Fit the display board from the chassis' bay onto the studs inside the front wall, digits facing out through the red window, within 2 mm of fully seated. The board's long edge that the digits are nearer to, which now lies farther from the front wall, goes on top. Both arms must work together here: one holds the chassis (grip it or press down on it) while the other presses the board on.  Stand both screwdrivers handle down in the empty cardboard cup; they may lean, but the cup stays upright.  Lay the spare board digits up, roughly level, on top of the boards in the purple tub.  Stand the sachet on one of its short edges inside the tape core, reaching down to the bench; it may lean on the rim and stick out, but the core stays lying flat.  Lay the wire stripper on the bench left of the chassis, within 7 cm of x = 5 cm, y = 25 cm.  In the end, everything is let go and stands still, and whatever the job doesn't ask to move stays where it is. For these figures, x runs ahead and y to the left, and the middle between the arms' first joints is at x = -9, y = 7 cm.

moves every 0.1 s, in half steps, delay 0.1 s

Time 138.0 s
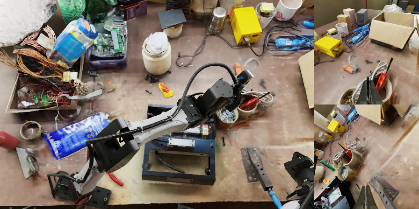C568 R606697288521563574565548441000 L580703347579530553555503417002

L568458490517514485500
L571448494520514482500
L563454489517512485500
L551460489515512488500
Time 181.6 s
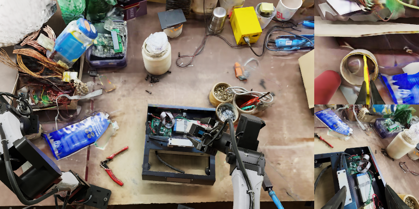C568 R530704311433552553541467585058 L385739322489598519599509511004

L516516490497500495500
L516514490
L514512492
L514512492
L514514492
L514512492
L514514492
L514514492
L514512492
L514512492
L514512492
L514512492
L514514492
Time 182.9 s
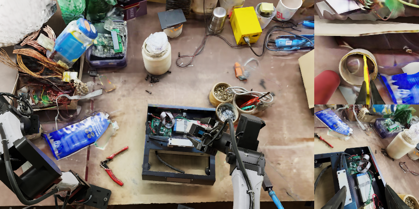C568 R530704311433552553541467585058 L386740322489598518599509511004

L512510493
L510506497
L508504498
L508504498
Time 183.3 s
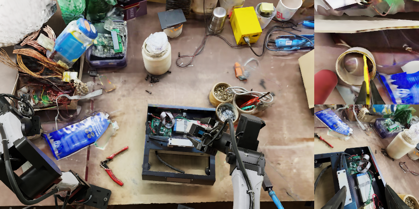C568 R530704311433552553541467585058 L387741321490598517599508511004

L508504498
L508504498
L508504498
L506502500
L504502501
L508502500
L511502501
L511502501
L510502499
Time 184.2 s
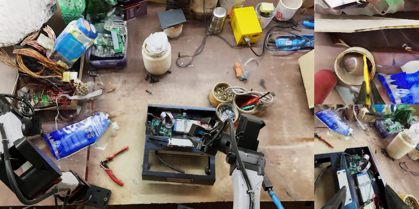C568 R530704311433552553541467585058 L387741321490598517599508511004

L508502500
L508502500
L508502500
L508502500
L508502498
L508502498
L508502498
